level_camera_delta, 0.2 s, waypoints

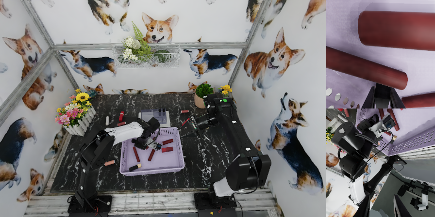R 87 611 365, -82 56 -10, 44 52 -74, 34. L -128 870 439, -17 97 19, -33 13 -94, 21. Camera 889, 0 77 64, 100 0 0

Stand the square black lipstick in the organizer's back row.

R500500500500500500501 L501485498500500500489
